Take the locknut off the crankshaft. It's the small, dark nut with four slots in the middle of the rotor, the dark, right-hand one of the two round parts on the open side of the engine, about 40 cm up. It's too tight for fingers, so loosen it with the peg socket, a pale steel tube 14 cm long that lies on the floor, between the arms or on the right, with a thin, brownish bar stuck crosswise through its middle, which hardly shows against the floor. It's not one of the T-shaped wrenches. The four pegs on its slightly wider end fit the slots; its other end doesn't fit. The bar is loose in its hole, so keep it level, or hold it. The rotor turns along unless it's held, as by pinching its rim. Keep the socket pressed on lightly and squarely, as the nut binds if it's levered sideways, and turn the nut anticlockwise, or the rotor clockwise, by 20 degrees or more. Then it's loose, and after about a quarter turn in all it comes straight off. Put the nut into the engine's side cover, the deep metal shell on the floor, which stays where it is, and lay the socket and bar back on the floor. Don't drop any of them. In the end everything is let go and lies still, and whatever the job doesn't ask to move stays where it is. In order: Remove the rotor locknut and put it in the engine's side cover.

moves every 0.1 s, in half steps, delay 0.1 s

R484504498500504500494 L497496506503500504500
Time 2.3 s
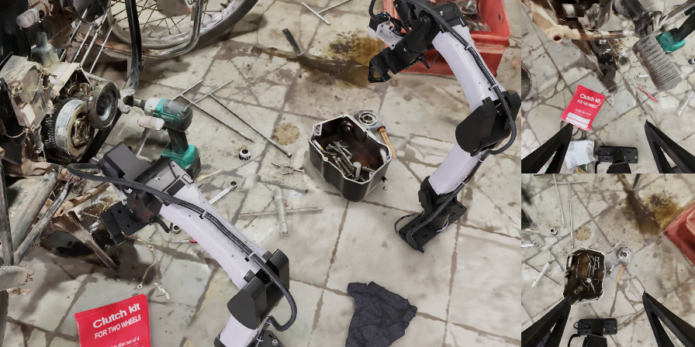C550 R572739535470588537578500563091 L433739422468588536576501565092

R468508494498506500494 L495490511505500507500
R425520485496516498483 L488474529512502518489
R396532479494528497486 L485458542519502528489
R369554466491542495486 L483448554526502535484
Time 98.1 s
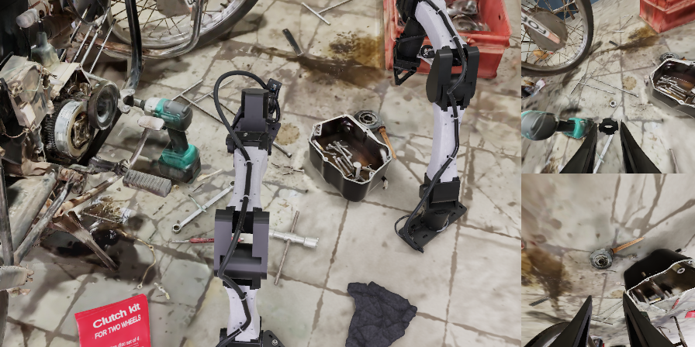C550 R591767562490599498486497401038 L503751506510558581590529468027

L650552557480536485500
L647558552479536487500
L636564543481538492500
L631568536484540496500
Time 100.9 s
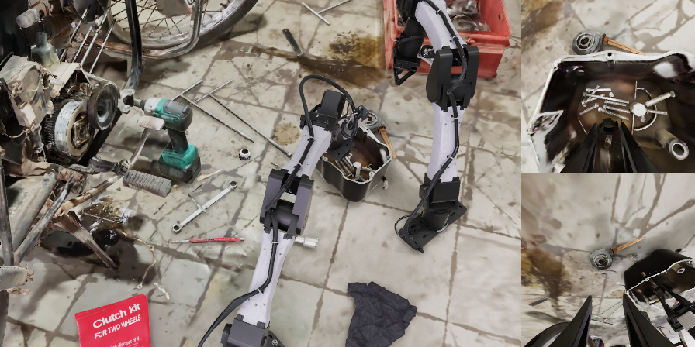C550 R591767562490599498486497401038 L552793521539580546563514423027

hold
L501502504500498500500
L505504509502494500500
L506508513504492500500
L508512515504488502500
L506514517504486502500
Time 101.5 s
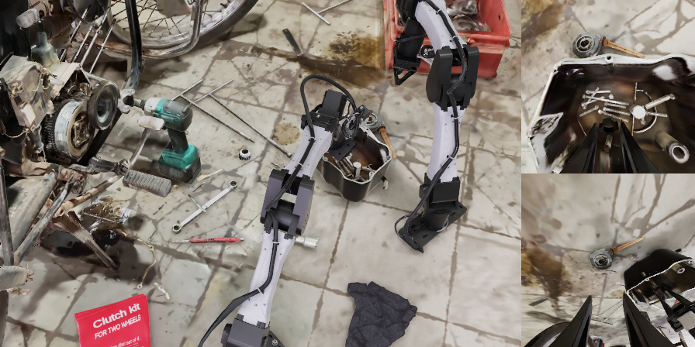C550 R591767562490599498486496401038 L553793522539579547563515424027

L502516518503484504500
L499512522504484502500
L499508524506484503500
L501508522506484503500
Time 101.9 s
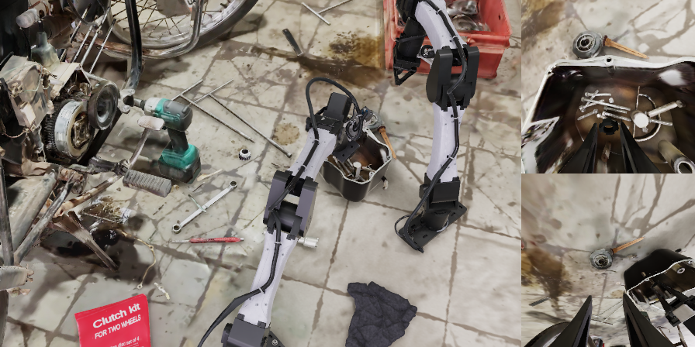C550 R591767562490599498486496401038 L555796524535579550566517427027

L500508520506484503500
L500510518506486501500
L498512516504486500500
L494516513502488502500
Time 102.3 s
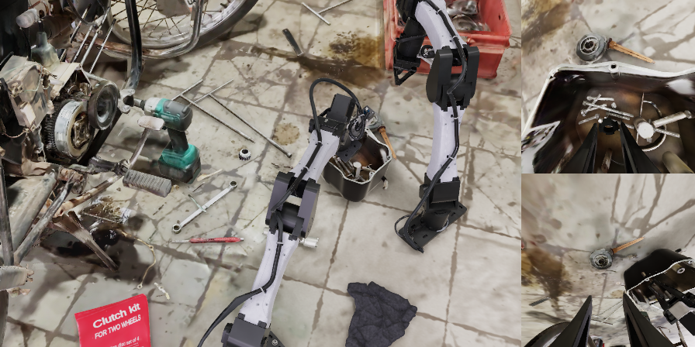C550 R591767562490599498486496401038 L556796526533578553568519430027

L495524509500488504500
L497526512502490502500
L499518512502490502500
L499516510502490502500
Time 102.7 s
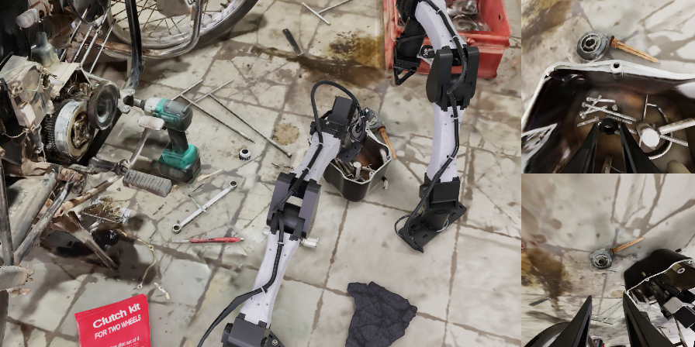C550 R591767562490599498486496401038 L557798527532578554569520431027

L497522510500490502500
L497520510502490502500
L498518514502490500500
L498516514502488500500
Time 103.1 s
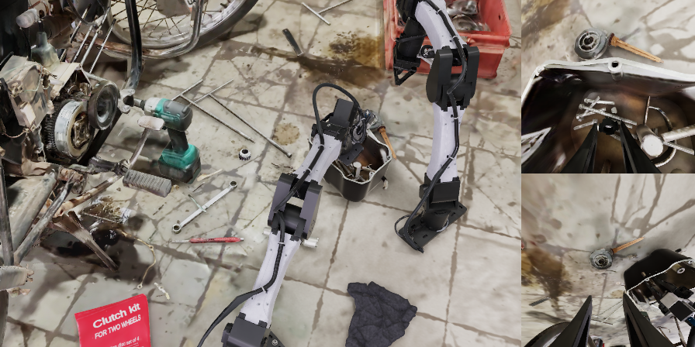C550 R591767562490599498486496401038 L557801528531578555570520431027

L497520512502490502500
L497518510502490502500
L499510512504490500500
L497508510502490500500
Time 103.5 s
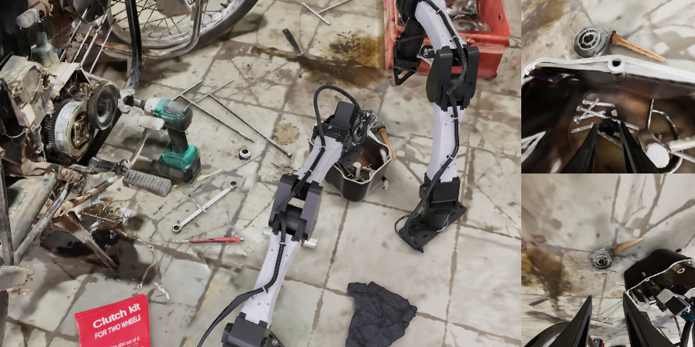C550 R591767562490599498486496401038 L558803528531577556571520433027

L495510507502492502500
L493510505500492502500
L493506505502492502500
L495504505502492500500
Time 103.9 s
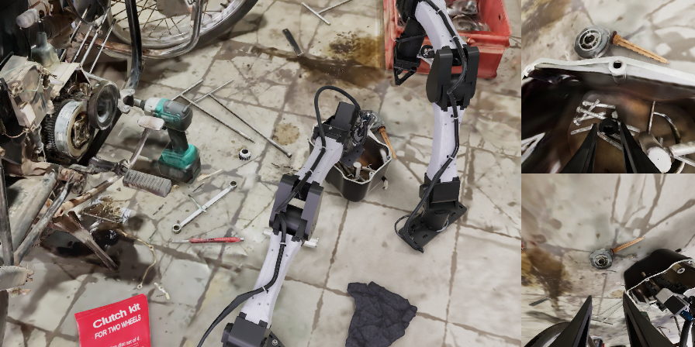C550 R591767562490599498486496401038 L558803529530577556571521433027

L495504505500494500500
L494508501
L496508501
L496504501
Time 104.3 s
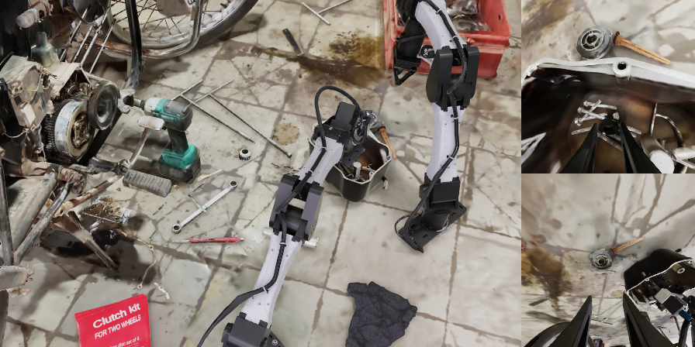C550 R591767562490599498486496401038 L557804529529577556573521435027

hold
L498496502
L500496502
L500496502
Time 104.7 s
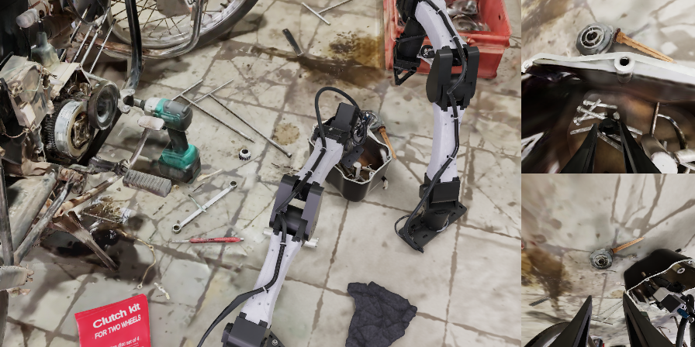C550 R591767562490599498486496401038 L557804529528577556573521435027

hold
hold
hold
L498500500500500500514
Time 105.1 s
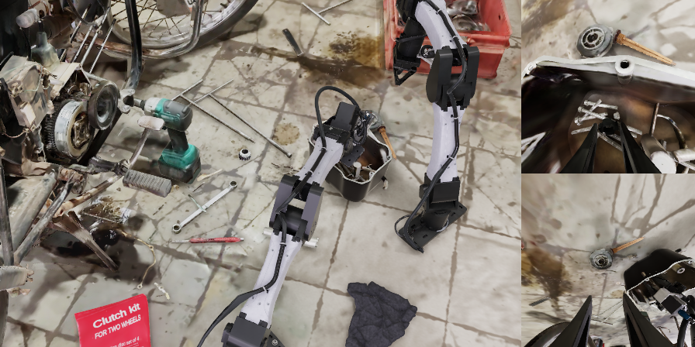C550 R591767562490599498486496401038 L557804529528577557573521435030

L498500500500500500509
hold
hold
hold
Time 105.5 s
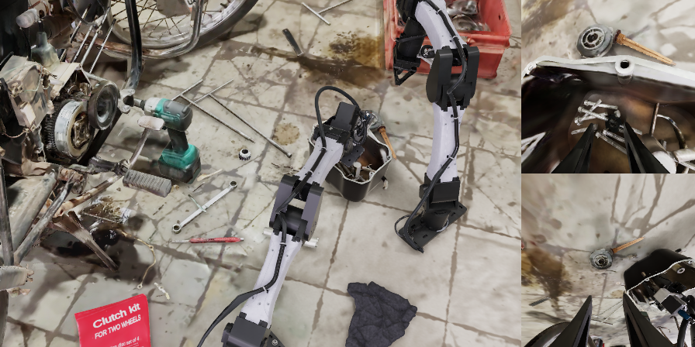C550 R591767562490599498486496401038 L557804529528577557573521435036

hold
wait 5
L500500498
L500494498
L500484498
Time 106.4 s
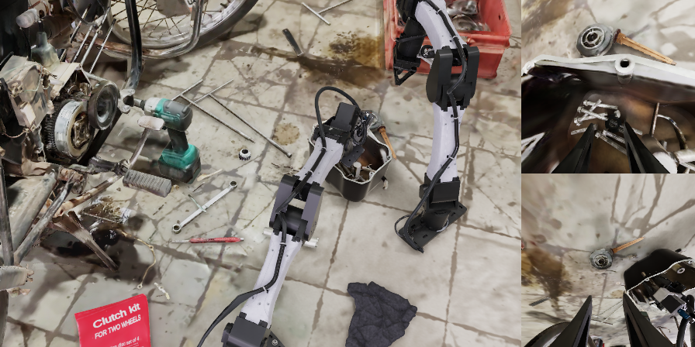C550 R591767562490599498486496401038 L557804529528578556573521435036

L498476498
L498462500
L501446504
L503432506508500497500
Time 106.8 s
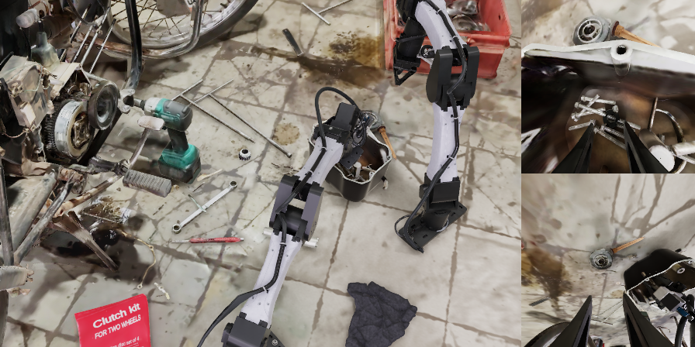C550 R591767562490599498486496401038 L556803527527579554573520434036

L501434504508500497500
L497436496
L497418496506500499500
L495394495511498495500
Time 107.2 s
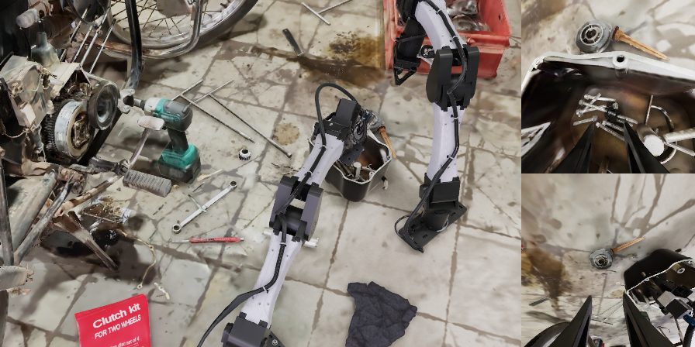C550 R591767562490599498486496401038 L556799525526581552573519434036

L496380498517498492500
L488390484513496492500
L483386474511494491500
L478380467512492487500
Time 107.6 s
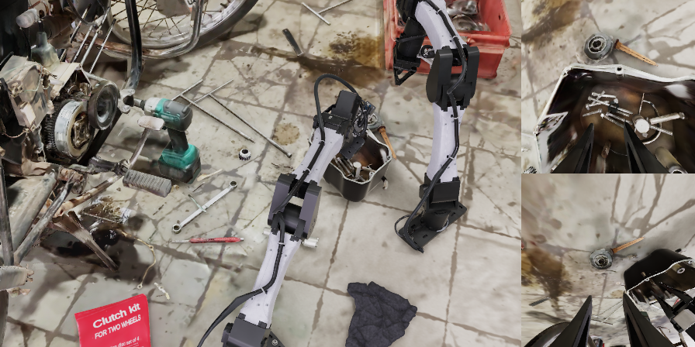C550 R591767562490599498486496401038 L554787523528578556574520435036

L474378463512490485500
L466380449510490485500
L459380443508488485500
L455388442508488485500
